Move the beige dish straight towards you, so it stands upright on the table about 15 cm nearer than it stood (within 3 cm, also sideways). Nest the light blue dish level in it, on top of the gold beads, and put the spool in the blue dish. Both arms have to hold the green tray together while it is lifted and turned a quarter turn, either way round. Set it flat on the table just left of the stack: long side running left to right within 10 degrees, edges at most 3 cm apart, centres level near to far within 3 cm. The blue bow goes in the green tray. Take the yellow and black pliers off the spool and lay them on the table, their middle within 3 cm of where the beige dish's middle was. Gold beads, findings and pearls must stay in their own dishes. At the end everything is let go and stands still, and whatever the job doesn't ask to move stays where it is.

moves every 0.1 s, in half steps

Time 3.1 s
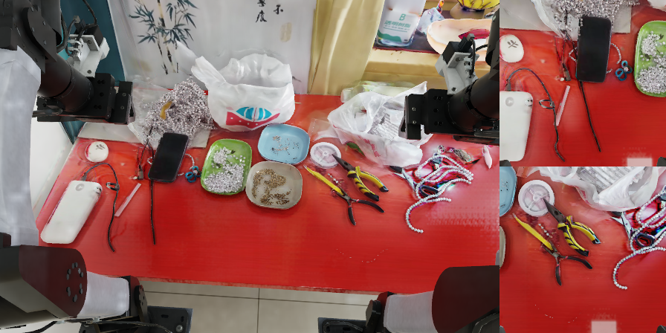C553 R574601343501589545600503492092 L437599351504589545600499493092

R489514505497500504460
R477530508494500510460
R461552516488498517460
R451566523486498522477
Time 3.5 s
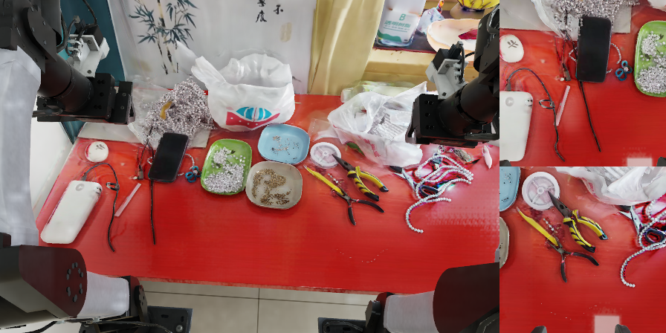C553 R571606343497591541600506493037 L437599351504589545600499493092

R447568527485500525488
R444570531486500527500
R440568533487502528500
R438570532488502530500
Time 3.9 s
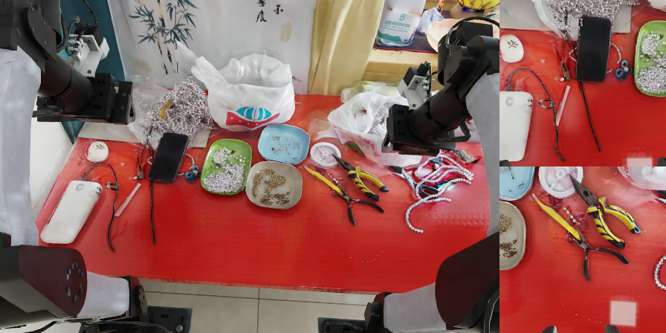C553 R564617347487594532598516493030 L437599351504589545600499493092

R452552525491502524500
R451552523490502525500
R448554525490502525500
R437568525485500529500
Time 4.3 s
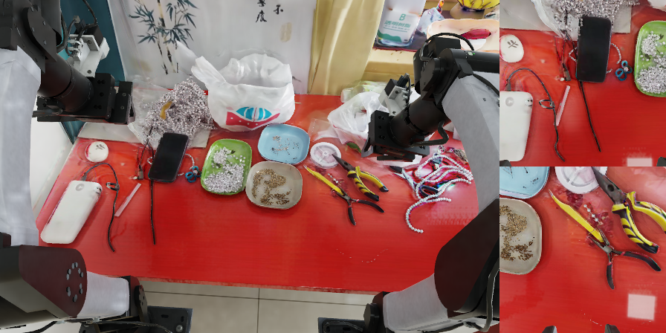C553 R558624350479594528597524492030 L437599351504589545600499493092

R448556520487500524500
R448554522487500524500
R444556522488500526500
R435568522483500530500
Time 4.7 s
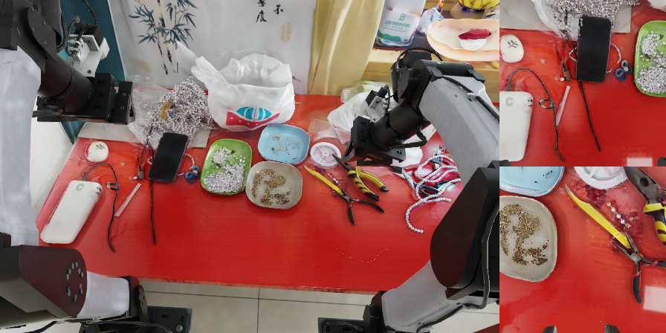C553 R550635353468593520593534490030 L437599351504589545600499493092

R447556514485500525500
R448554516486500527500
R448552516487500528500
R442560514482498528500
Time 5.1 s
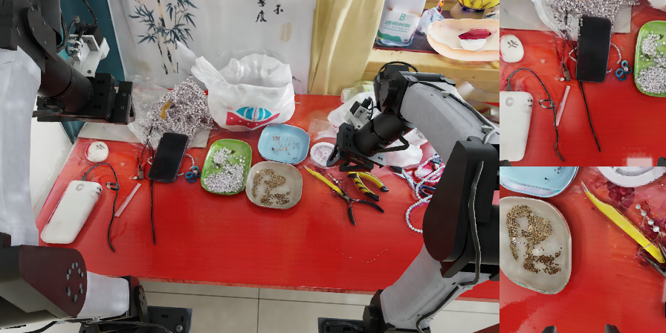C553 R544644357459590514590543488030 L437599351504589545600499493092

R454548506484498523500
R459538502489500519500
R464530499493500514500
R466534498493500512500
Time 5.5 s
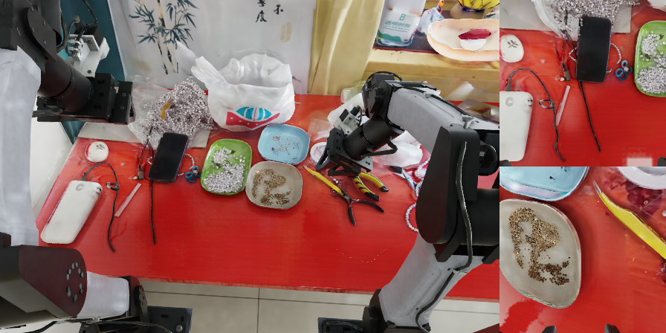C553 R540649358453588511587548487030 L437599351504589545600499493092

R470534497492500511500
R474532497491500509500
R477528493493500508500
R479526492493500508500
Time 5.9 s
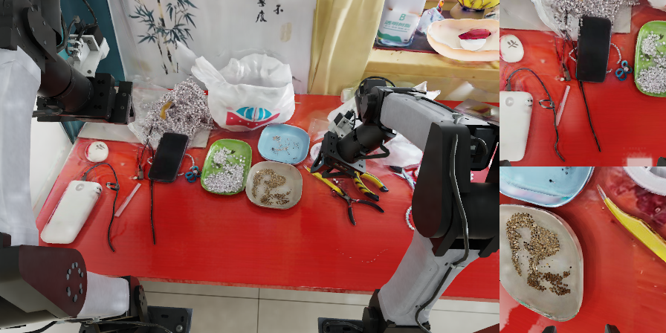C553 R538653359452587511586549487030 L437599351504589545600499493092

R480528490493500508500
R480528490492500506500
R480526490492500506500
R481520489492500506500
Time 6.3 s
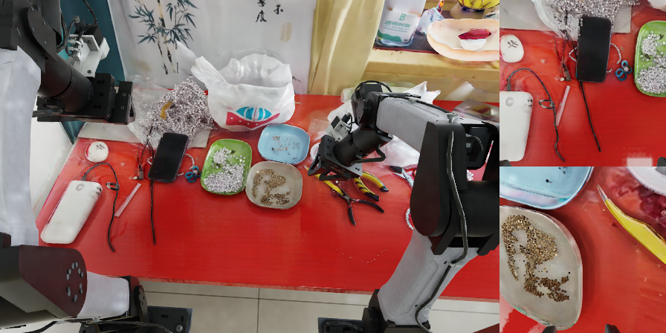C553 R537656360452587511586549487030 L437599351504589545600499493092

R486514489492500506500
R488512488492500506500
R487512486492500506500
R487512486492500506500
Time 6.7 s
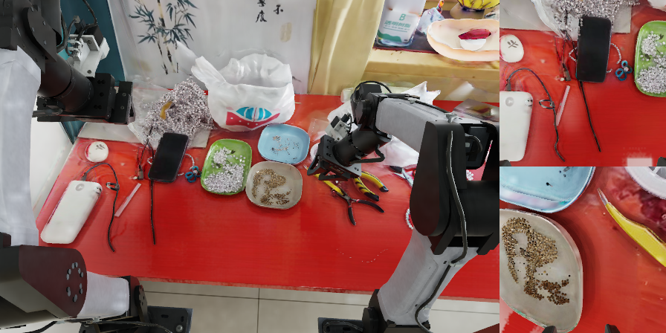C553 R536656360452587512586549487030 L437599351504589545600499493092

R486512484490500507500
R486510484490500507500
R486510484490498507500
R488510484492498506500
R489510485492498506500
R488510484492500506500
R487510486492500506500
R488510484490498507500
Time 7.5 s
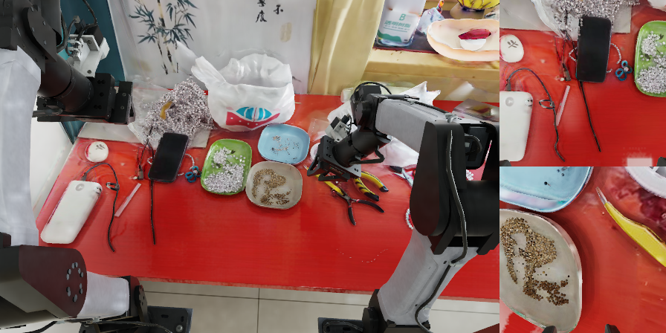C553 R536656360452587512586549487030 L437599351504589545600499493092

R487508486492498506500
R487508486492498506500
R487508486492500506500
R487508486492500506500
R487508486492498506500
R489508485492498506500
R489508485492498506500
R487508486492498506500
R487508486492498506500
R487508486492498506500
R489508485492498506500
R489508485492498506500
R489508485491498504500
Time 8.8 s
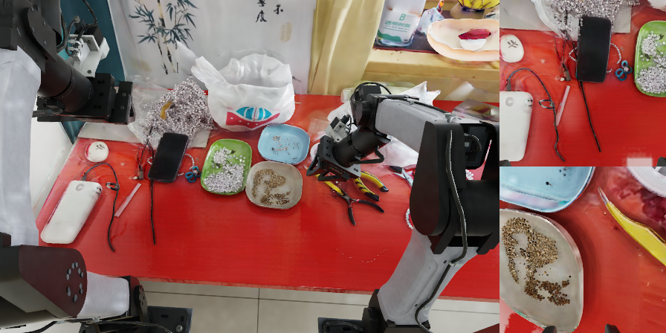C553 R536656360451587512586550487030 L437599351504589545600499493092

R489508485491500504500
R490508487491500504500
R491506486493500503500
R489512485493500503500
R486516484493500503500
R484520485493500503500
R483520488493502503500
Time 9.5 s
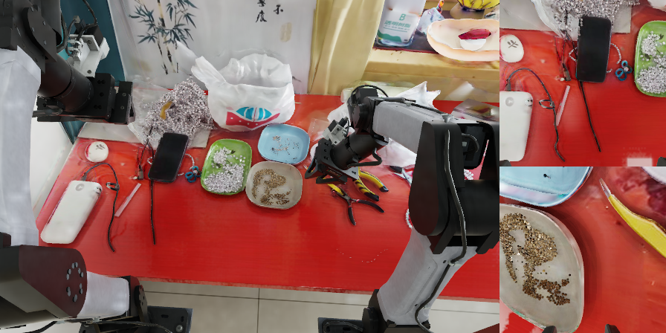C553 R535658359451587510586550486030 L437599351504589545600499493092

R484520490495504504500
R484520490495504504500
R484522490495504503500
R484518494
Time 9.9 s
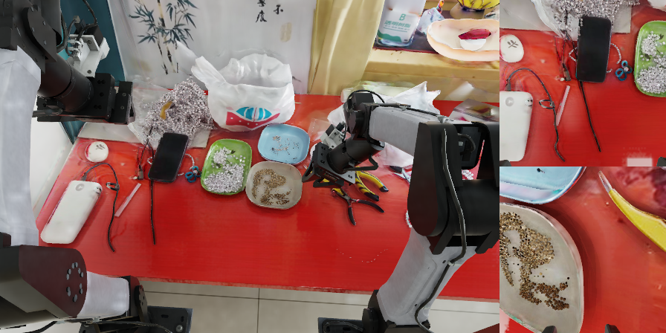C553 R533660358451587511585550485030 L437599351504589545600499493092

R484518494
R488520493
R488524493495502503500
R489524492495502503500
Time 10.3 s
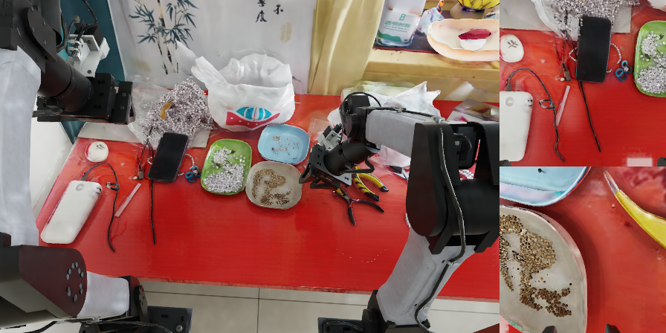C553 R532662358451586511585550484030 L437599351504589545600499493092

R488526493495502503500
R489526494
R489524494
R489524494
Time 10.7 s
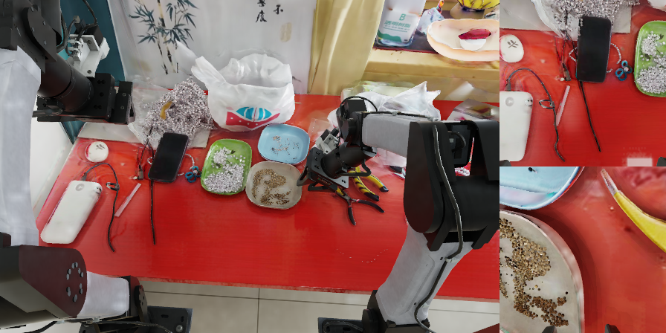C553 R531664358451586511585550484030 L437599351504589545600499493092

R490524494
R490524494
R490524494
R489526492
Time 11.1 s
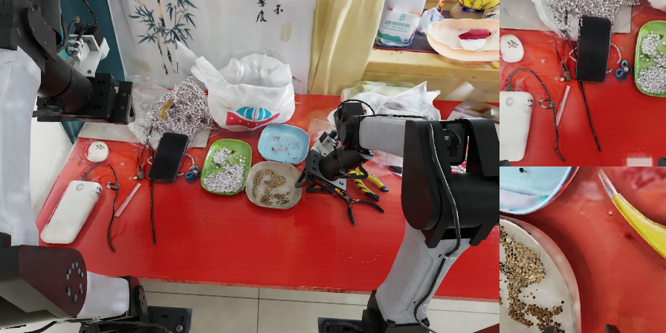C553 R530667359451586511585550484030 L437599351504589545600499493092

R489524492
R491526491
R492526493
R495526494
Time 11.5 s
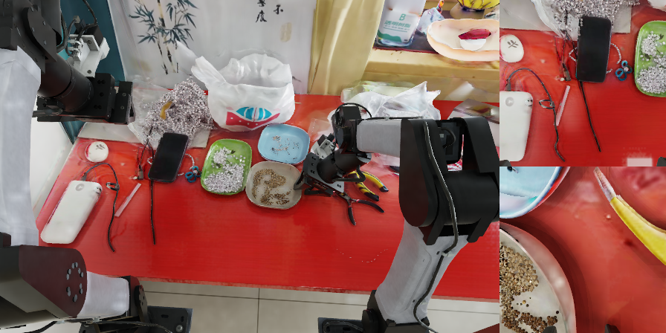C553 R530669359451586512585551484030 L437599351504589545600499493092

R494526492
R496532491
R500500500500500500500
R500500500
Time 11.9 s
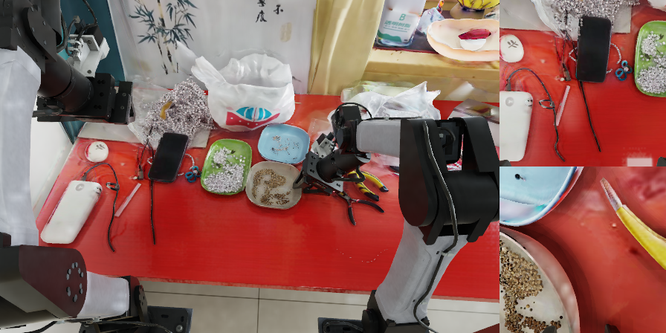C553 R529669360450586513584552484030 L437599351504589545600499493092

hold
hold
R501502497500500500470
R501502497500500500470
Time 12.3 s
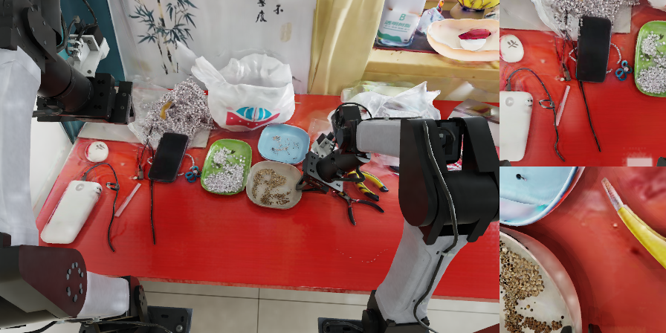C553 R529669360449585513584552484009 L437599351504589545600499493092

R501502497500500500489
R503502496499500498494
R503502496499500498494
R503502496499500498494
R505488496
R508472494
R509458481
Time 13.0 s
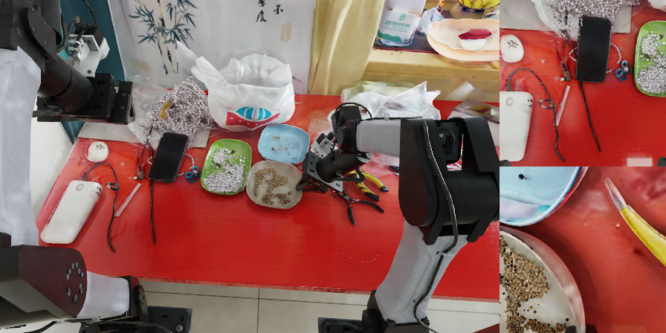C553 R529669360449585513584552484006 L437599351504589545600499493092

R510444469
R505448445503502501494
R502462420
R501482418
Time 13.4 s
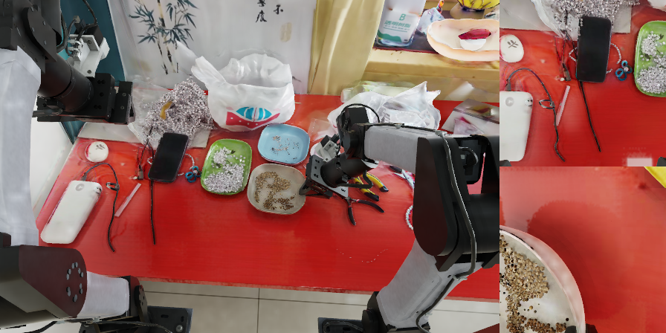C553 R530663351449585514584552485006 L437599351504589545600499493092

R498490421
R497490424499504503494
R495488429
R492486431504504505494
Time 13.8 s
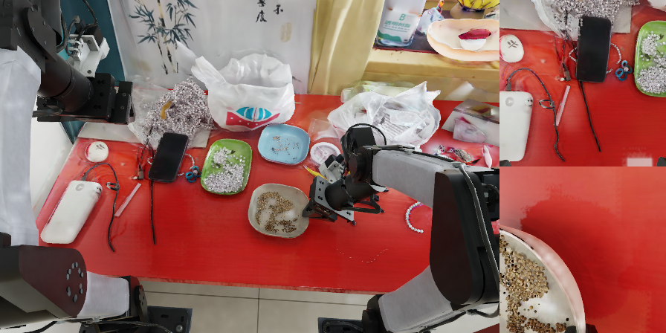C553 R530664338450585512584552482006 L437599351504589545600499493092

R492486435504504505494
R492490435503504505494
R491496449503502505494
R491502458
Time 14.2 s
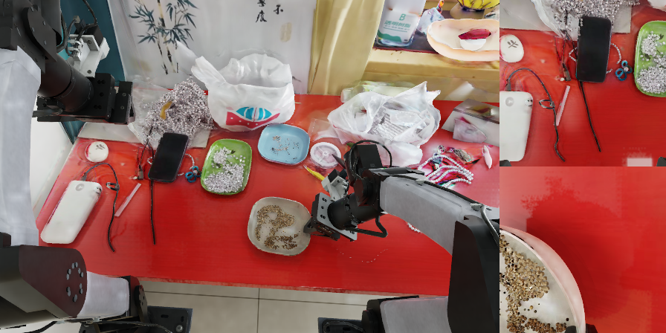C553 R530664328449585513583553482006 L437599351504589545600499493092

R492504468
R492506484
R492508497506502504494
R492508502506502504494
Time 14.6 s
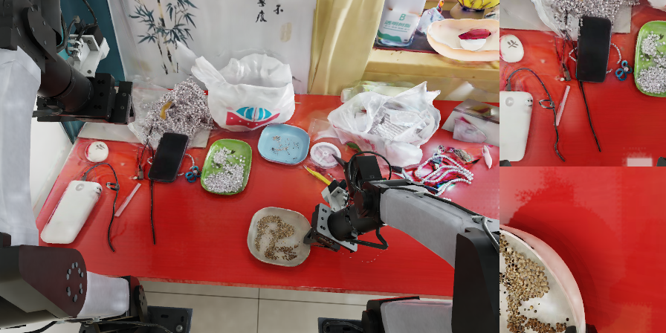C553 R530667323449585512583552480006 L437599351504589545600499493092

R493504503506500504494
R493502508506500504494
R494506507506500504494
R495512504
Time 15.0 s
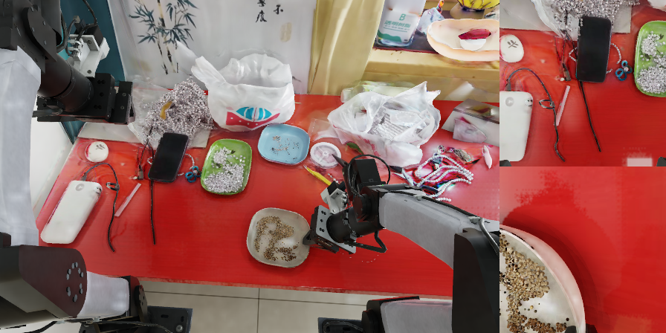C553 R529668324449585514583553481006 L437599351504589545600499493092

R495512503
R495508503
R496506500
R496504497
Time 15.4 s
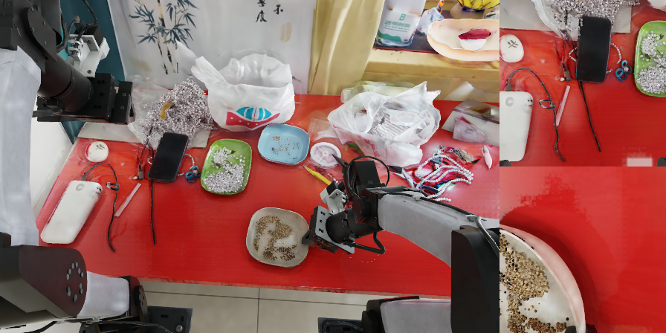C553 R529669325448584515582554482006 L437599351504589545600499493092

R496504497
R496504497
R498504496
R498504496
R498506496
R498504496
R498504496
R498506496
R498504496
R498504496
R498504496
R498504496
R498506496
R498506496
R498504496
R499504494
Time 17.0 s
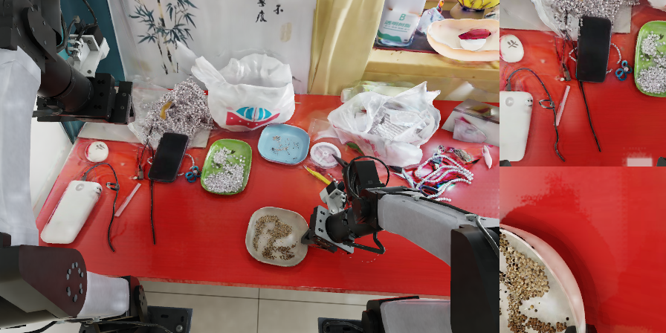C553 R529669325448584515582555482006 L437599351504589545600499493092

R499504494
R500502496 L504506500503506501460
R501498497 L509512500503512501460
R501498497499500498519 L519526502507528501460
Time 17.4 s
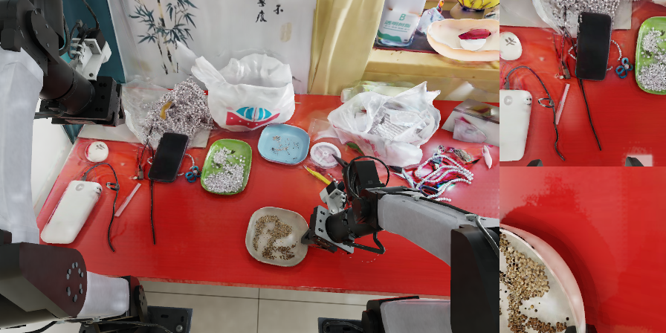C553 R529669325448584515582555482008 L437601351504590543600499491048

R501498497499500498519 L530530503514540502475
R506482495499500498514 L540530505521552501485
R511466495 L545526510525556501500
R515440499 L549524515528562502500
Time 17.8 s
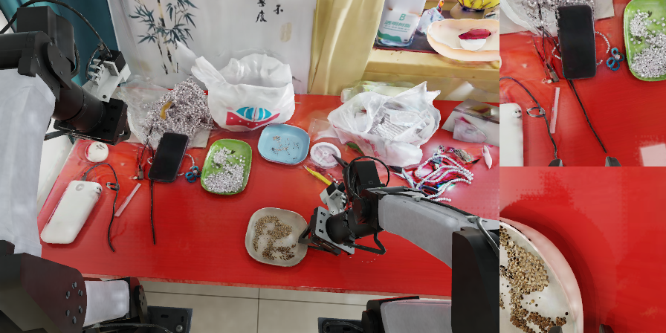C553 R529668324448584514582554482024 L440610350512590543596501472028

R519418507 L550526516527564501500
R504422536512504497500 L552524517527562501500
R485442553515506495500 L552522516527560501500
R480464547512508492500 L544510513526550499500
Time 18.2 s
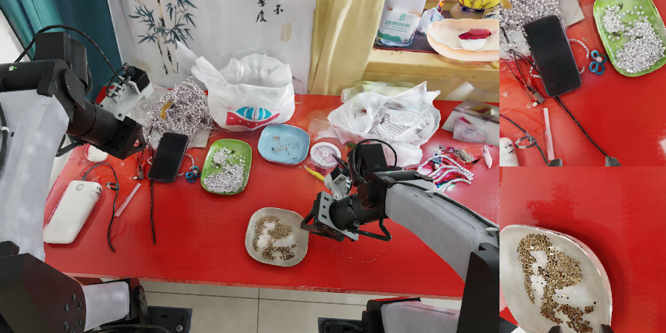C553 R528659328448584518582554483024 L446617351523587543585503448028

R474474563515512491500 L540506510524546500500
R472476586522516490500 L538506511523544498500
R467474604528518489500 L541512507522544499500
R478472590525516493500 L535504503519536498500
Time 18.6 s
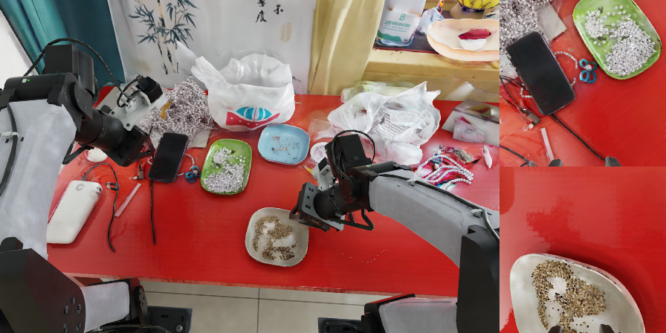C553 R523659335453585523584551483024 L449621352530585543575507434028

R476468595528518493500 L535504503519536498500
R474466601530518493500 L537506504519538498500
R462466611533518491500 L541516503518542496500
R473466592531514494500 L536508501515534495500
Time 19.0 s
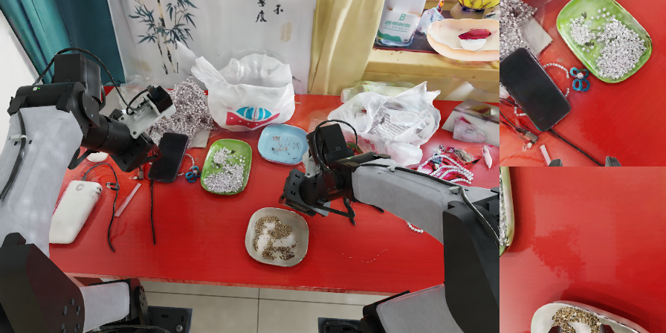C553 R518659345458585532585549483024 L452625353535583542565511424028

R475464596531516494500 L534508502515534495500
R473462601532518494500 L537512503515538495500
R462460615536518492500 L541522503514542496500
R471462593531516494500 L536516501511534495500
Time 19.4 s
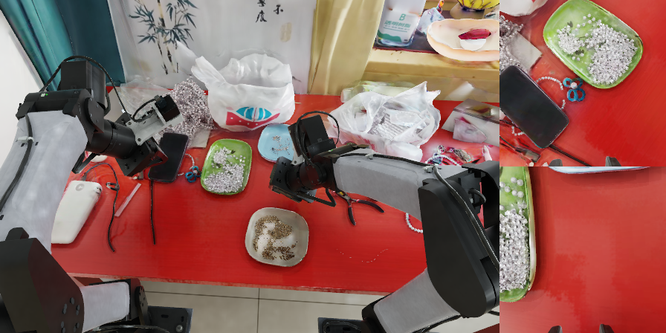C553 R514659354462584540586547483024 L455627353540582542555515418028

R472462595532518494500 L537520503511536495500
R470462600534520493500 L538524502514540496500
R464464606536518492500 L540528501512542497500
R464472601533516495500 L544536499514548496500
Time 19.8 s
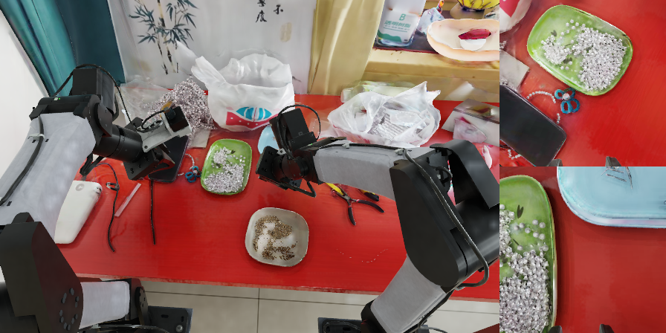C553 R508659365468581550588545484024 L458632353546581537539519410028

R468480592530516497500 L549538501515554495500
R473492575526514499500 L553544499515560495500
R476500558522510501500 L555544499518562496500
R484490545519508502500 L553544499518562496500
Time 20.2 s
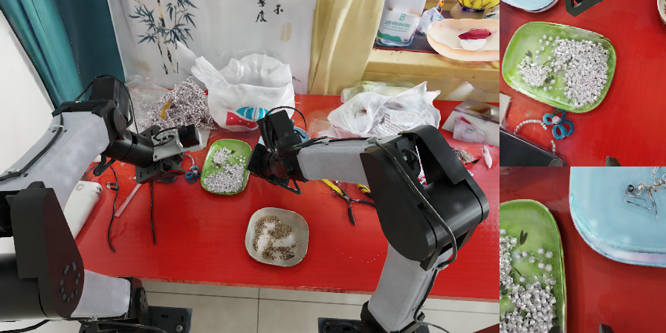C553 R504663371471579555588544483024 L464640354553580528515524404028

R490478540516508501500 L554542497520562495500
R494472534516508501500 L551542496517562494500
R495472531514506502500 L549542492517564494500
R495472531514506502500 L543538493514562493500
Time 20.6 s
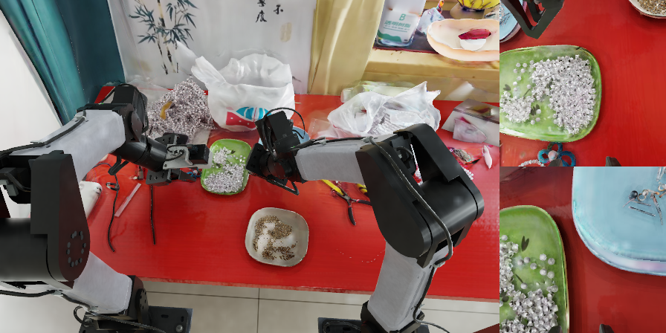C553 R504664373471578556588545483024 L469648355558580517487530405028

R496474529513506500500 L541532494514560493500
R496474529512506501500 L537526498514544491500
R497476526512506501500 L535518503514532491500
R497476526512504501500 L532512507511520490500
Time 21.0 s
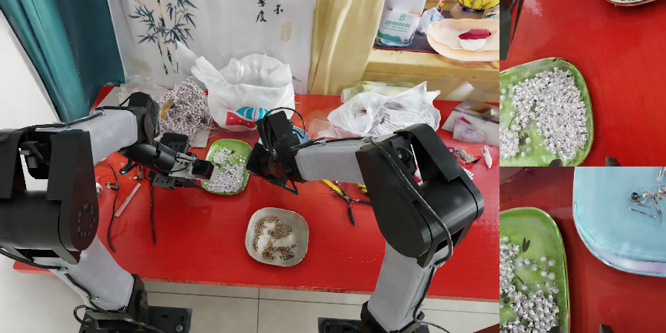C553 R504663373472577557588545483024 L472655355559580510469535412028

R497476526512504501500 L527510501505514491500
R497476526512504501500 L524514495499510489500
R495476527512504501500 L521516492498508490500
R497476526512504501500 L519518489495506489500
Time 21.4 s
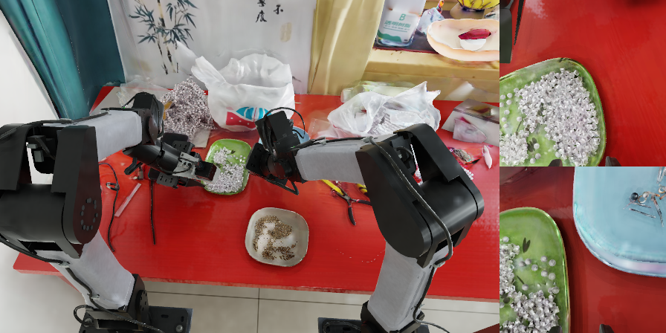C553 R504663373472577557588545483024 L474656357560579512466538414028

R497476526512504501500 L520520486493506490500
R497476526512504501500 L520520486493506490500
R497476526512504501500 L520518486493506490500
R497476526512504501500 L518514483493504490500
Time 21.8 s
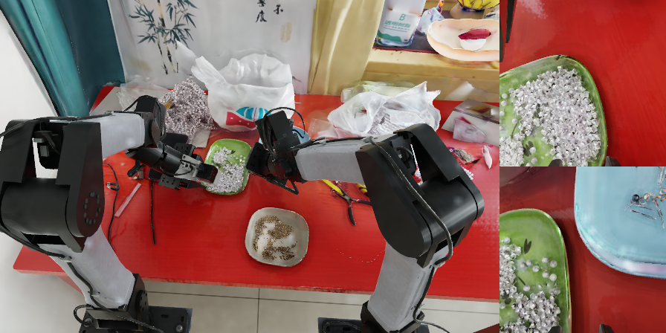C553 R503663373471577557588545483024 L474659358560579512466538414028

R496478524511504499500 L517508481493504490500
R497480521509504500500 L517504481493504490500
R498486514506502499500 L517502481493504490500
R499494507 L517502481491504491500
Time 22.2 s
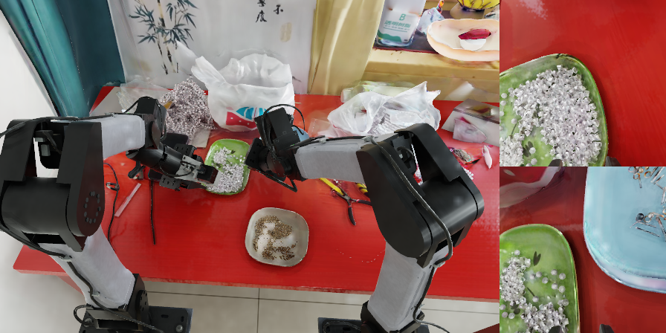C553 R503661376472575560587546484024 L474660358560579512466539415028

R498496505 L517502479491504491500
R498496505 L517502479491504491500
R498496505 L517502479491504491500
R498496505 L517502479491504491500
R498496505 L517502479491504491500
R497496504 L517502479491504491500
R497498504 L513502481492504493500
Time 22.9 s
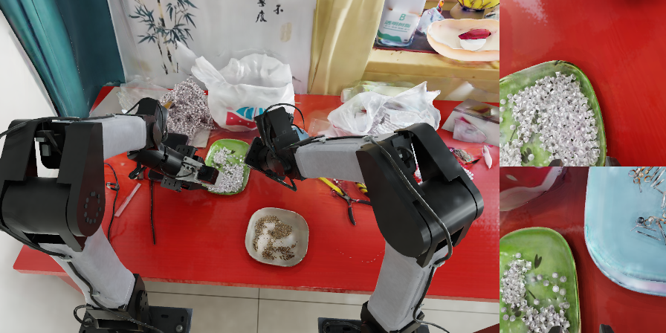C553 R503661376473574561587546484024 L475660358561578511466539415028

L508502485493502494500
L506502489494502496500
L504502489495500498500
L502502490495500498500
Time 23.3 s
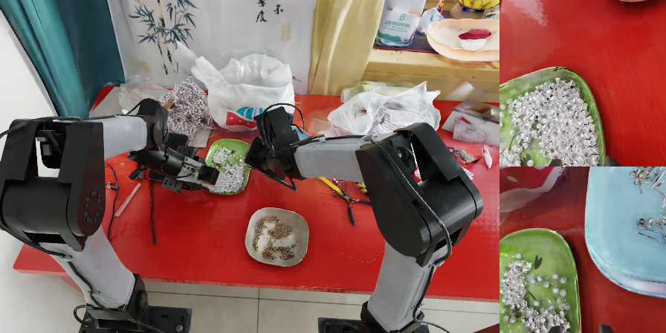C553 R503660376473574561587546484024 L476660357563577510466539415028

L502502490
L501502493
L501502493
L500502491
L501502493
L501502493
L501502493
L501502493
L501502493
R496504502500498500500 L499506489496498500500
R495508503500496500500 L499510485496494500500
R492510502500494500500 L499510485496492500500
R490512502500494500500 L499506494500490500500
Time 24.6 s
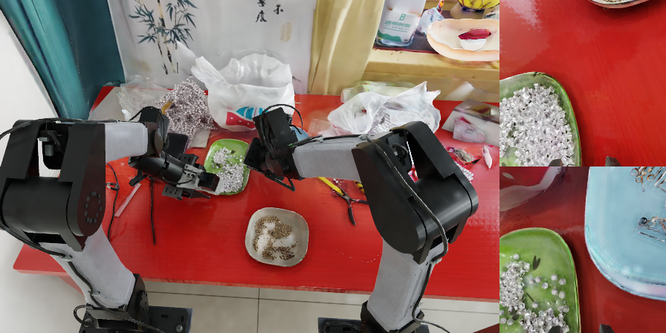C553 R503662377473575561588545484024 L476662353563577507467535412028

R487512501501492502500 L501500506506488499500
R487510501501492502500 L501496511509488500500
R488512499501492502500 L501494515509490500500
R488514497501492502500 L499492522512494501500
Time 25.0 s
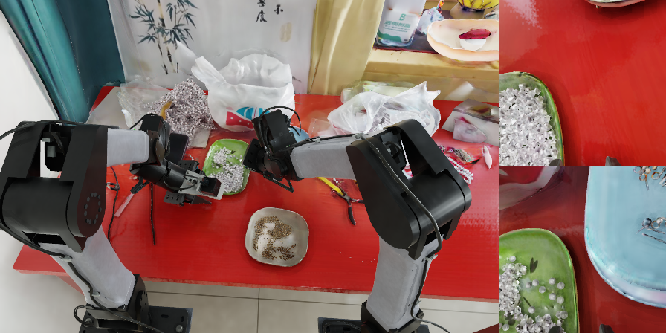C553 R502663377473574561588545484024 L477665351563577507470533410028

R488514497500492500500 L498492523512494501500
R489518494498494501500 L499498521512496501500
R489520494498494501500 L500504518510496502500
R490518494 L500504518507496501500
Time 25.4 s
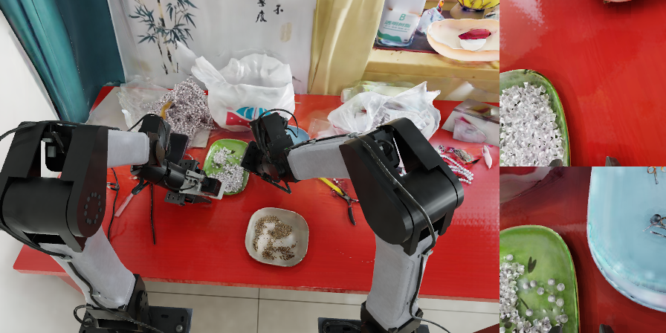C553 R501666378472574561588545485024 L477666353563577510471536411028

R491518495 L498508519505496502500
R493520494 L498512519505496502500
R494520492 L499514516
R496522491 L498514514
